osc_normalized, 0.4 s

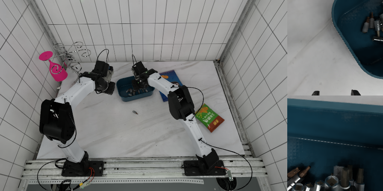R 501 40 31, 39 30 -87, 41 -90 -12, 21. L 403 195 130, 43 -11 -89, -25 -97 0, 31. Camera -175 -3 909, 57 0 -82, 0 -100 -1

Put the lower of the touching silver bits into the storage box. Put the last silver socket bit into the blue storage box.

[-0.067, -0.100, 0.365, 0.053, 0.096, -0.152, 0.28, -0.062, -0.163, -0.012, 0.210, 0.059, -0.414, 0.24]
